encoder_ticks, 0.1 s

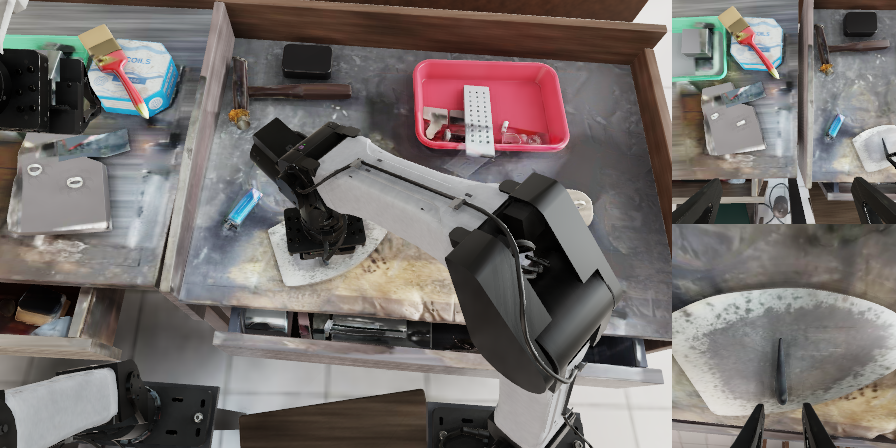R joints 47 113 81 -59 0 35, 241 11 43, -2 -1 -100, 21 -98 1, 29. L joints 13 77 98 -83 6 11, 280 297 309, 48 1 -88, 1 -100 0, 95. Camera -1 -10 705, 40 1 -92, 7 -100 1
2587,3333,2966,1374,2048,2448,29,2200,2928,3161,1107,2118,2172,95

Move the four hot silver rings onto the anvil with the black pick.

2588,3337,2937,1414,2048,2449,23,2200,2928,3161,1107,2118,2172,95
